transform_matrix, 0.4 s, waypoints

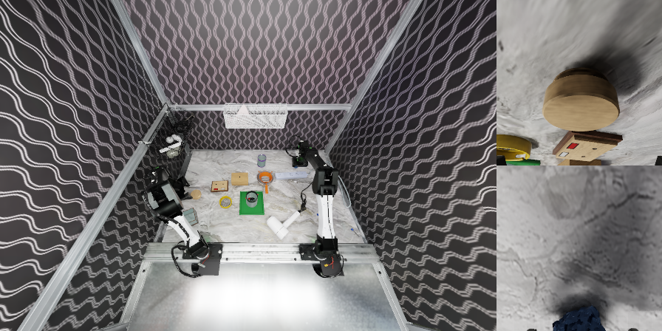R 567 -294 27, 35 0 -94, 0 -100 0, 54. L 313 434 85, 17 -38 -91, 91 42 0, 92. Camera -126 58 887, 63 1 -78, 1 -100 -1
right matrix: 0.938 -0.003 0.348 0.567 -0.002 -1.000 -0.003 -0.294 0.348 0.002 -0.938 0.027; gripper: 0.054
left matrix: -0.379 0.909 0.172 0.313 0.827 0.416 -0.379 0.434 -0.416 -0.001 -0.909 0.085; gripper: 0.092

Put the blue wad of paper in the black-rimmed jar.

right matrix: 0.940 -0.003 0.342 0.567 -0.002 -1.000 -0.003 -0.294 0.342 0.003 -0.940 0.018; gripper: 0.055
left matrix: -0.380 0.909 0.172 0.313 0.826 0.417 -0.379 0.434 -0.417 -0.002 -0.909 0.085; gripper: 0.093
